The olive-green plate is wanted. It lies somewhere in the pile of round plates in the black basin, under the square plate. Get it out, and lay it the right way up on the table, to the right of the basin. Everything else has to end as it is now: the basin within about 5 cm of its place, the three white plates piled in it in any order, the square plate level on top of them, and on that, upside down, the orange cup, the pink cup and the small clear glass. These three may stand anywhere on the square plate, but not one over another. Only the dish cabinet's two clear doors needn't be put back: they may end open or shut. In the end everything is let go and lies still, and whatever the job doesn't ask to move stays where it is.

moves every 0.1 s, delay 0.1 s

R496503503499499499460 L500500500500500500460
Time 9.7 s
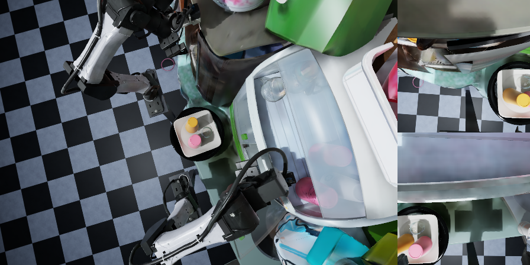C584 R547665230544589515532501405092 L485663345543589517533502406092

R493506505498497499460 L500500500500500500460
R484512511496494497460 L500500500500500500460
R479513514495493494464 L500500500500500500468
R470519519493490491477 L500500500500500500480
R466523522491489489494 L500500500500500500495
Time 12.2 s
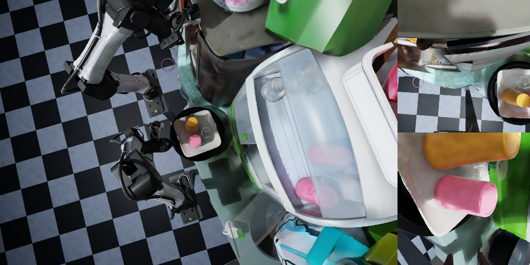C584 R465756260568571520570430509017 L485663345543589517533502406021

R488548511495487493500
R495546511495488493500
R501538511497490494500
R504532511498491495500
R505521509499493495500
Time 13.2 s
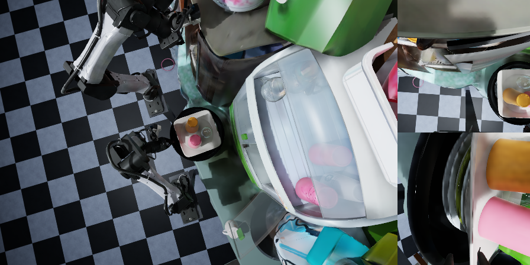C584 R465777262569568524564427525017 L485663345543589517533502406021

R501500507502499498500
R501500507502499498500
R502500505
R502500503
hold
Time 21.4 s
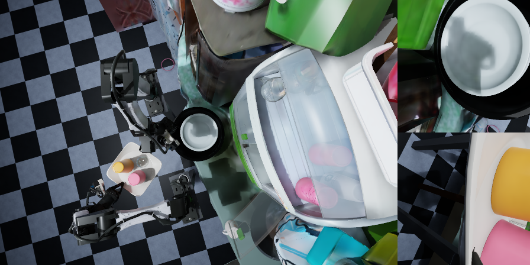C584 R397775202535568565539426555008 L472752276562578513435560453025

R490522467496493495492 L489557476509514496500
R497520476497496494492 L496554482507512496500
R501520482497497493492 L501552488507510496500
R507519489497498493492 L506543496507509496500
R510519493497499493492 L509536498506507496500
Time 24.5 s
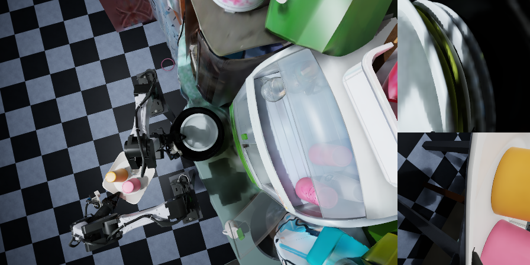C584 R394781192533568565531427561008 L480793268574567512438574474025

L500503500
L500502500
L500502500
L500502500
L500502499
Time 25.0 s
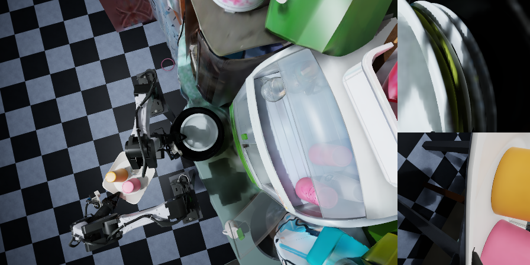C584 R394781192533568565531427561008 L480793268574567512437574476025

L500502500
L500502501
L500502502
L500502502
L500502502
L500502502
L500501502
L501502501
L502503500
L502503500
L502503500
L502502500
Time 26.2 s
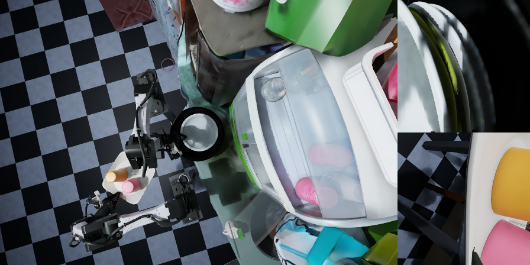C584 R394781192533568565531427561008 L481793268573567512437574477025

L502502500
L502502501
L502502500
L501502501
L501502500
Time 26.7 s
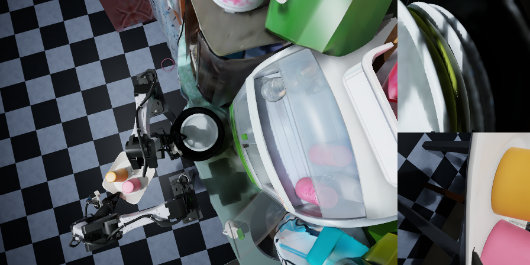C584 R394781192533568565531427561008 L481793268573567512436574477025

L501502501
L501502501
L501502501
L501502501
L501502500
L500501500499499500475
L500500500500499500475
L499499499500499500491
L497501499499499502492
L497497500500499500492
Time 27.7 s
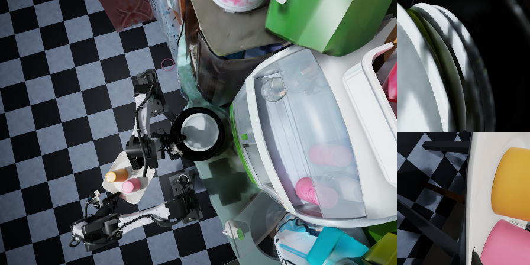C584 R394781192533568565531427561008 L482793268575565512438576478009

L497493500501498499492
L497482498500498497492
L497472497499498495492
L499461493497499495492
L500453489495500494492
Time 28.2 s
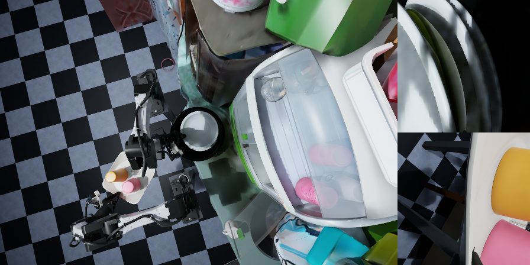C584 R394781192533568565531427561008 L481790271574564519439577481009

L501457487494501494492
L501464489495501494492
L501474493496501494492
L501480494497501494492
L501483493497501494492
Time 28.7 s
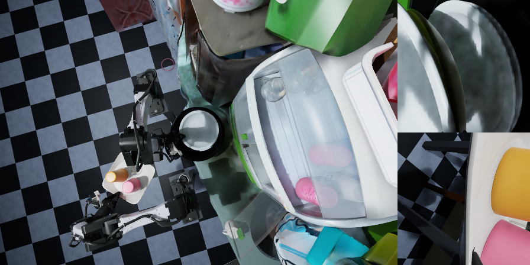C584 R394781192533568565531427561008 L481782269574564518439576479009

L502483493497502494492
L502484491496502494492
L502484491496502494492
L502486491497502495492
L503490495498501496492
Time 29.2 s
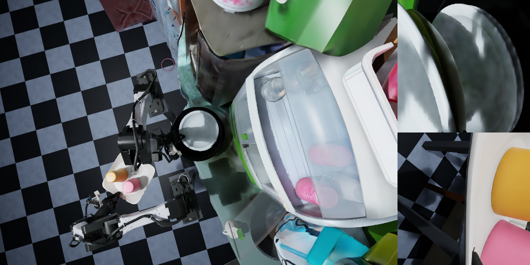C584 R394781192533568565531427561008 L481779267576563515441577477009

L502494500
L501497502
hold
hold
hold
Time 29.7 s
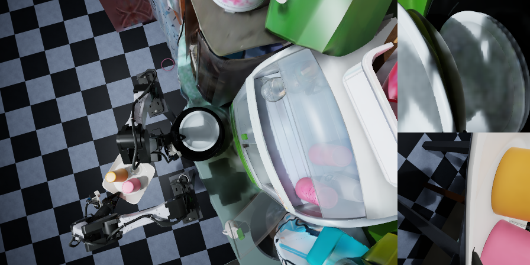C584 R394781192533568565531427561008 L481777267578561515443579477009

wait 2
L502501497500502500492
L504501494500504500492
L509500488501509500492
L514500483503513500492
L521499479506519500492
L526498476508523499492
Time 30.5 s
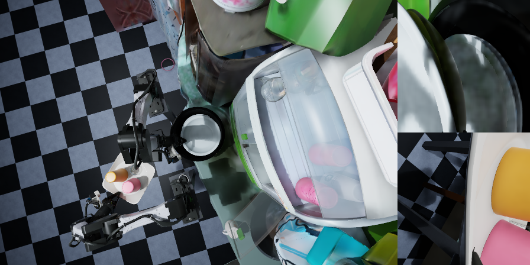C584 R394781192533568565531427561008 L484777260579561501441577476009

L528500477512527499492
L526505479516530500492
L525512482518532501492
L523518484519533502492
L522519482517535503492
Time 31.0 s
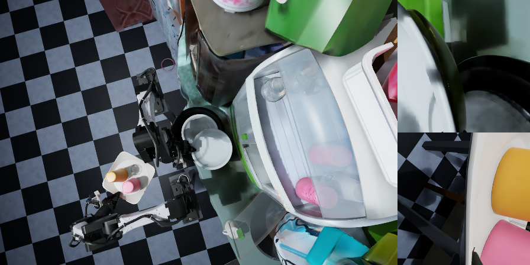C584 R394781192533568565531427561008 L500773249580556479442581496009

L520518477513536503492
L520517470510537503492
L520516462506537503492
L523514450503536503492
L525512441500535503492
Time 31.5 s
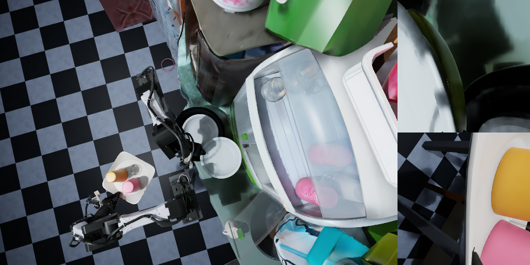C584 R394781192533568565531427561008 L512777243571561464442579521009

L526514432499533503492
L530514427497530502492
L529516428495526501492
L528519433494523500492
L519528445495520501492
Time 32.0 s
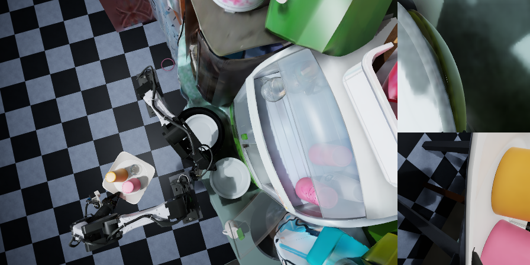C584 R394781192533568565531427561008 L527783219559563450448577537009

L512536456496518502492
L505539470496515503492
L501538478495512503492
L499530484495510502492
L498523486495509502492
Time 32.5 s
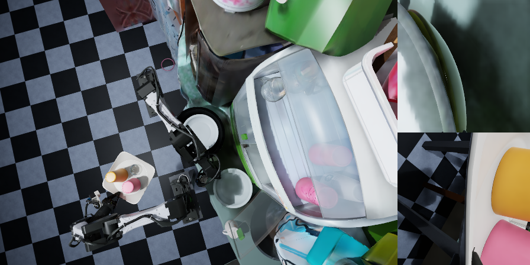C584 R394781192533568565531427561008 L532799210554565446451576542009

L498514487494509502492
L497510489494509502492
L495509491495509503492
L494509492496509503492
L494509493496508503492
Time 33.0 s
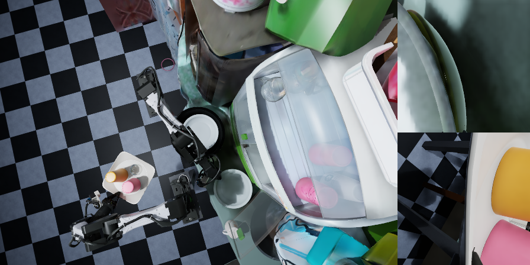C584 R394781192533568565531427561008 L533800209554563445452577542009

L494509493496508503492
L494508493496508503492
L494508493496508503492
L492508495496508503492
L491507495497507503492
L490505496498506503492
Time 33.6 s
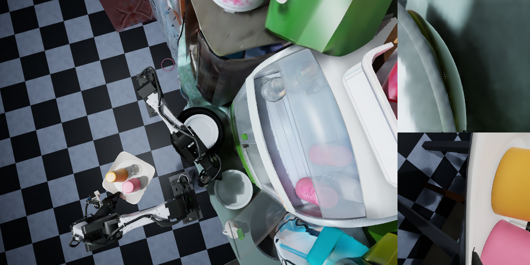C584 R394781192533568565531427561008 L534801208553562441453579541009

L490504496499505503492
L491504497500504503492
L493503498500503502492
L495503499
L496503501
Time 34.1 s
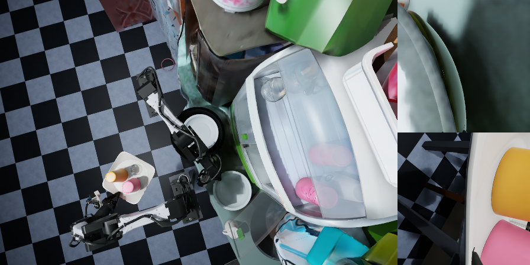C584 R394781192533568565531427561008 L532801207549562439454578542009

L497503501
L497503501
L498503501
L498503502
L498503502
L498503501
L498503501
L498502501
L498503502
L499502502
L499503502
L498502501
L498502501
L499502502500499501540
L499502502500499501540
L502499501500498499529
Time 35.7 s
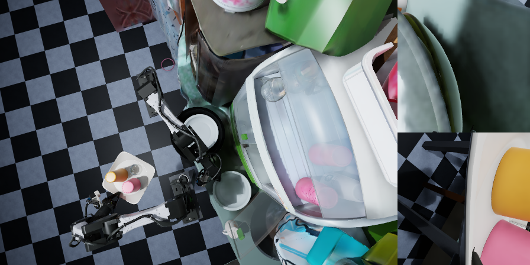C584 R394781192533568565531427561008 L530803208546564438452576543047

L507492499500498497505
L509491498500498496500
L509491498500498496500
L508491498500498496500
L508491498500498497500
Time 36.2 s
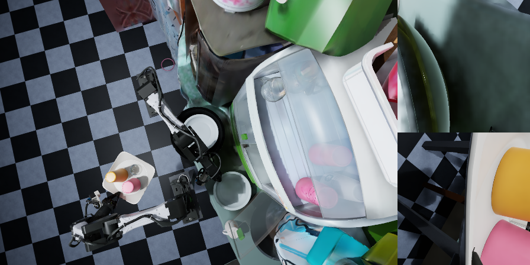C584 R394781192533568565531427561008 L530804208546564438451576543051

L507489497499499497500
L506486495499500497500
L504481496499501497500
L504476497499501497500
L505474496498501497500
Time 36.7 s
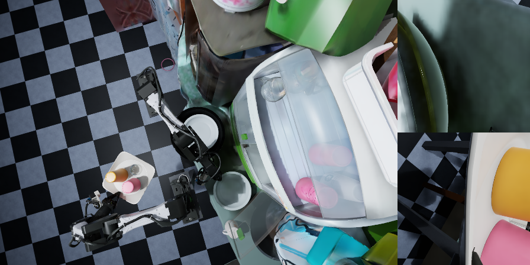C584 R394781192533568565531427561008 L530803210547565440451576544051

L506474493497500497500
L506479493497500497500
L505484494498501498500
L505486494
L505486494
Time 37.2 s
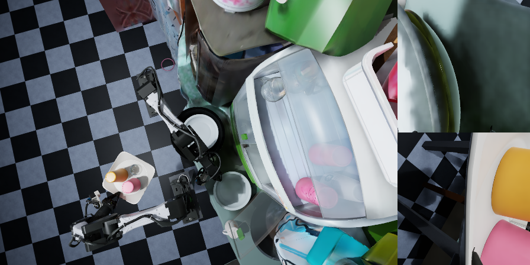C584 R394781192533568565531427561008 L530800210547564440452576543051

L504486493
L504486493
L503488494
L501493496
hold
L498503501
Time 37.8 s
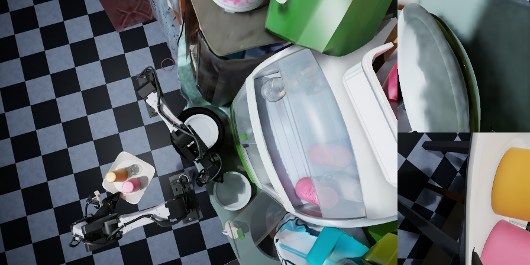C584 R394781192533568565531427561008 L532796208549562438454578542051

L498503501
L498502500
L498502500
L498502500
L499502501
L499502501
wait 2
L500502501500499500460
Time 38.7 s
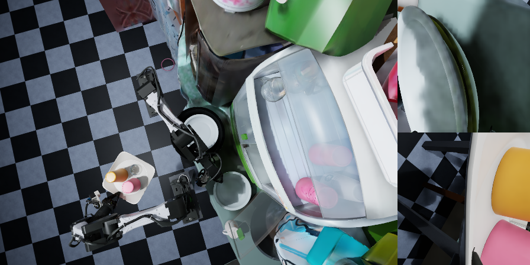C584 R394781192533568565531427561008 L531796208548562438454578542051

L500501501500499500460
L500501501500499500470
L501501501500499500488
hold
hold
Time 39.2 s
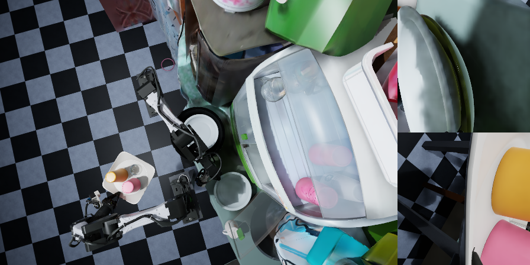C584 R394781192533568565531427561008 L531796208547563438453577543004

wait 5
L502498499
L503495497
L504487496
L505480494
L504470496498498500497
L502462499497496499497
L503461499496496499497
L506460495495496497497
L507466492495498497497
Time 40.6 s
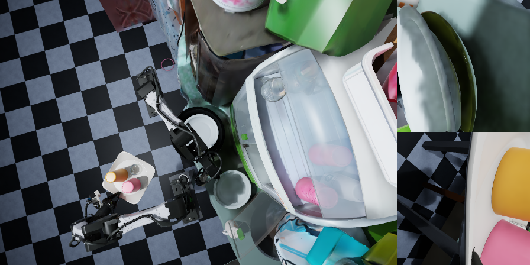C584 R394781192533568565531427561008 L530790210548565440449576541004

L506473491496499497497
L505478491496499497497
L505479492497500497497
L505479492497500496497
L505479491497500496497
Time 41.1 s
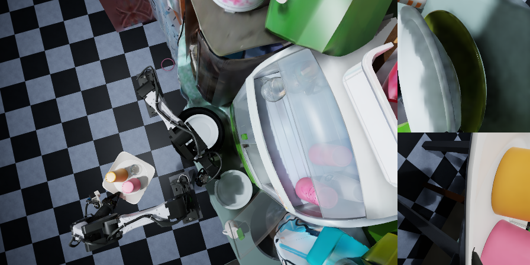C584 R394781192533568565531427561008 L530789211548564441449576540004

L505481491497500496497
L504486493498500497497
L502494497
hold
L500502501
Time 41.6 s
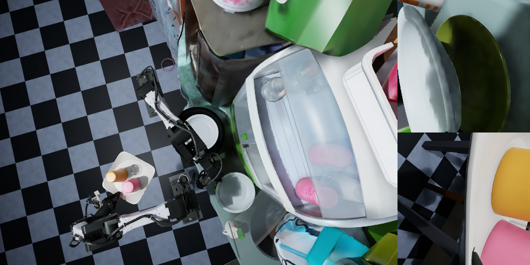C584 R394781192533568565531427561008 L532784208551561439451579538004

L499502501
L499502501
L499502501
L499502501
L499502501
L499502501
L499502500
L499502501
L496501506
L492499512
L484494523500499501497
L481486530
L475480540498496500497
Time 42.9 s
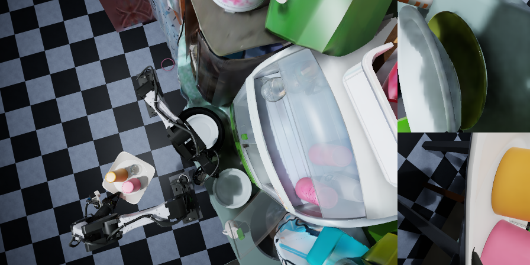C584 R394781192533568565531427561008 L525784216550563440450577539004

L470480548498493500497
L465486554499488501497
L462492555500484502497
L462496550500478502497
L466497545500474502497
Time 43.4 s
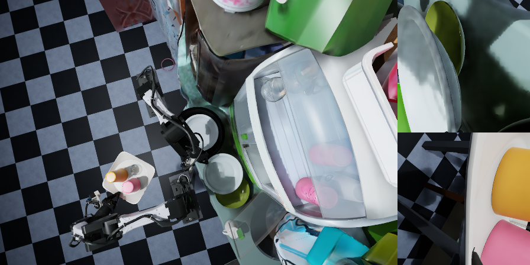C584 R394781192533568565531427561008 L506778238558562447446578533004

L473497537499470501497
L479496533497467499497
L483494530496465498497
L483495532496464498497
L484494535495463496497
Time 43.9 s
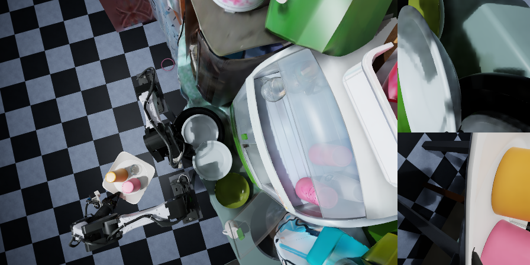C584 R394781192533568565531427561008 L493778246568565467438575521004

L484493536493462494497
L484493539492462493497
L483495541490462493497
L485497539488466493497
L487498534486469492497
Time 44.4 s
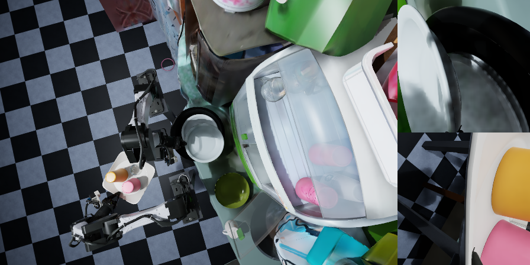C584 R394781192533568565531427561008 L480780264575566503434575501004

L493496521485475491497
L497497515487480491497
L502498511491487492497
L505498511495492492497
L506498511499495493497
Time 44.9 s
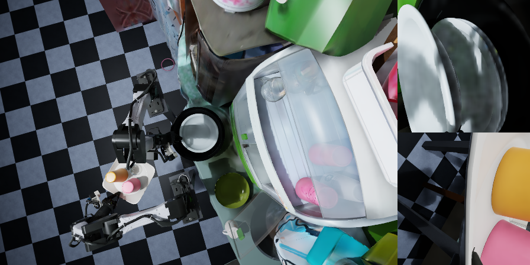C584 R394781192533568565531427561008 L477779266576565508438575478004

L507498511502497493497
L507498511503498493497
L507498511504499493497
L506499511504499494497
L504499508503500496497
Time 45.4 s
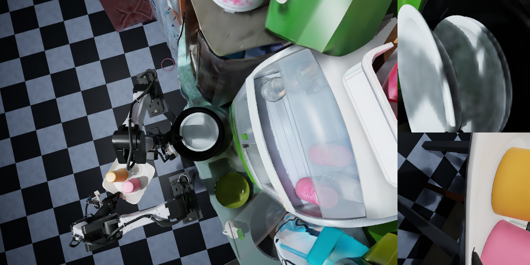C584 R394781192533568565531427561008 L478779268578561511442578478004

L502499503
hold
hold
hold
hold
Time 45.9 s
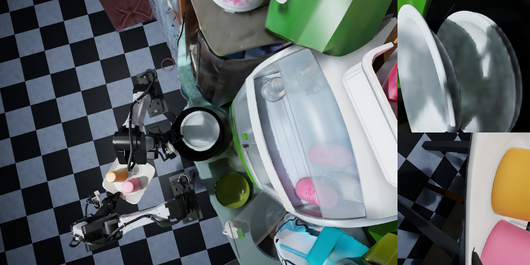C584 R394781192533568565531427561008 L479779269580559511444580479004

hold
L500505500
L500510499501501501497
L500520499502501501497
L500526497502501502497
L500527497501501504497
L500525498501501506497
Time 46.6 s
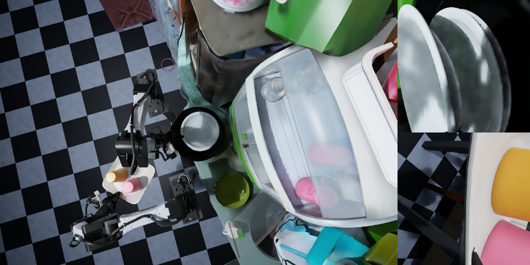C584 R394781192533568565531427561008 L478787267580560510443579479004

L499521499501501507497
L499519501501501508497
L499514501501500507497
L499511501501500507497
L499508501501500505497
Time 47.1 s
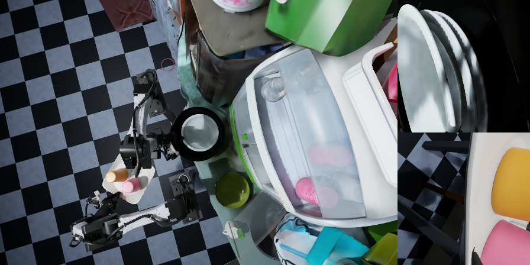C584 R394781192533568565531427561008 L479792267577563509439576479004

L499506501501500505497
L499505501501500504497
L499505501501500504497
L499505501501500504497
L499505501501500504497
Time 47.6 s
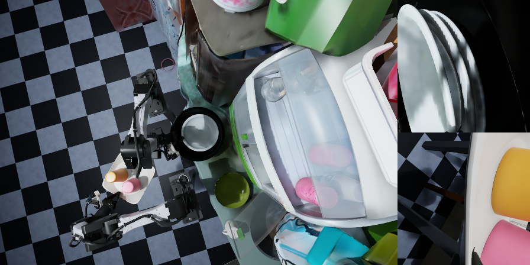C584 R394781192533568565531427561008 L479792267577564509439576479004

L499505501500500504497
L498505501500500504497
L497505502501500504497
L496505502501500504497
L496504501500500503497
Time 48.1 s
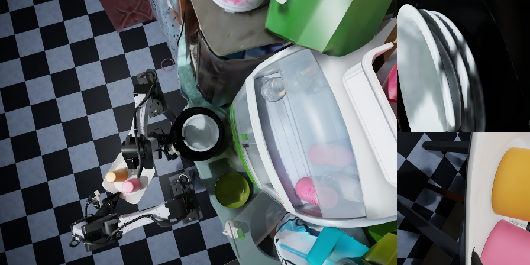C584 R394781192533568565531427561008 L479792267577564509439576479004

L497504501500500503497
L497504501500499503497
L498502501500500502517
L500500500500500500517
L502497500500500498512
L502496499
L499494499499500500500
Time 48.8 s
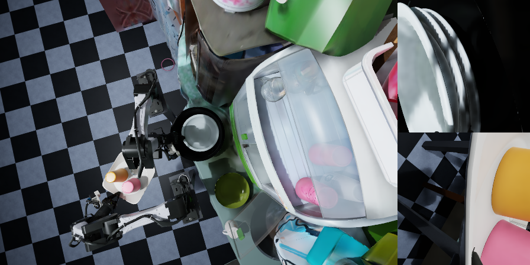C584 R394781192533568565531427561008 L479793267575566509437575481019

L496492498498500501500
L490485498497500503500
L484478495496500505500
R501500500 L485466490494500507500
R501500501 L489458485491500508500
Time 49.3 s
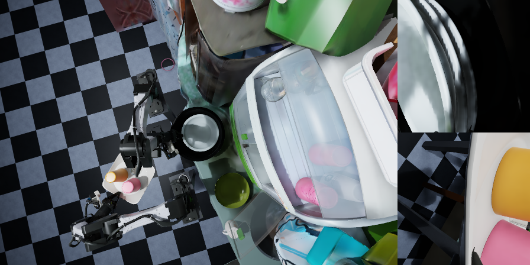C584 R394781192533568565531427561008 L474788269566574510428567482020

R506500506500502500492 L498451486489500514500
R510499511501504500492 L504448490490501519500
R516496519500507500492 L512442500495503520500
R515491527500510503492 L513439504498508520500
R519486536500515505492 L517433510502512517500
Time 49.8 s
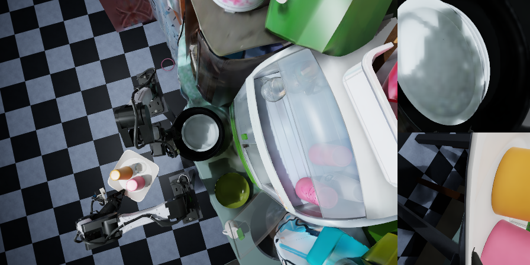C584 R402785197539565565529424558008 L475768272544589507414545474020

R522482541500517506492 L521428516505516514500
R527482546500519506492 L526422516506518511500
R532483550500520505492 L531418514506520509500
R536485552500521505492 L534416514505521507500
R537485553501521504492 L534416519506522506500
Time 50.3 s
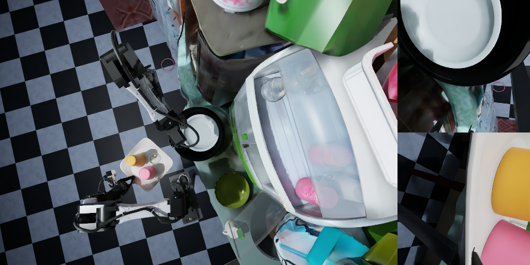C584 R416782218553566553545425548008 L482738286520597516403522490020

R537486553501520504492 L527422529506525504500
R537486553501519504492 L522428537507528503500
R539487552501516503492 L511436548507532502500
R541487550501513502492 L506441555508535501500
R544490548501510502492 L500447556508535500500
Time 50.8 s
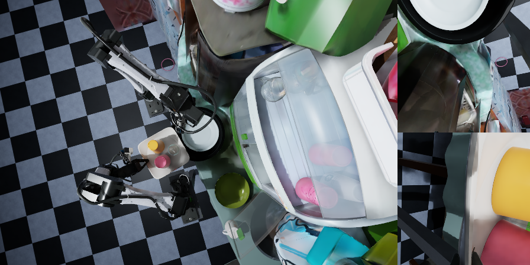C584 R435780240565567535559426532008 L486712304510598519402507516020

R547491546501508501492 L499452553508536500500
R551491543501505500492 L500462542508531500500
R554492542501502499492 L500471531508526500500
R555492540 L501481517506519499500
R555492538501498497492 L501486510505512498500
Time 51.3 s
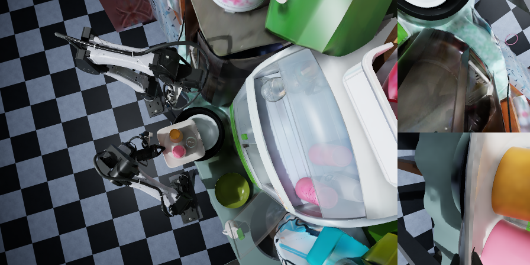C584 R457782256567569526566428521008 L484700320512597520411502545020

R551491534500496496492 L501489506504506497500
R546491532500496496492 L501489505503503496500
R536490528500495496492 L501489505503501496500
R529489525500495496492 L501489505503500496500
R519489521501494496492 L501491505503500496500
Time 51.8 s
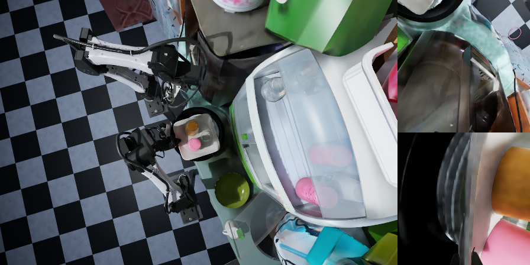C584 R477784266568569523566428522008 L484698320514597519414503550020

R513489518502495496492 L501495505503499498500
R507487515503496497492 L500498504
R503487513504497497492 L500499503
R501487512505498498492 L500499502
R500487513506498498492
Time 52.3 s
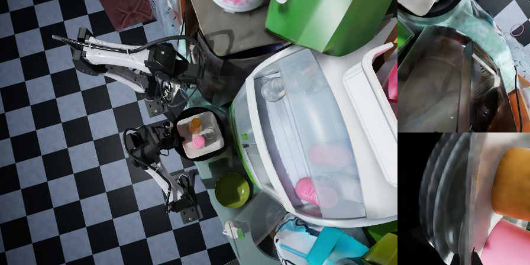C584 R479784266569569523564428527008 L484697321516596522414503550020

R500487513507499499492
R500487513507499499492
R500489511506499499492
R501492508504500499492
R501496503
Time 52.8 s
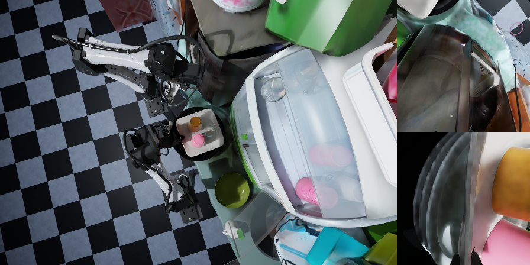C584 R479781269569567527563426524008 L484697321516596522413503550020

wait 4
R499504500
R499507500
R499513498
R499519497
R499523496
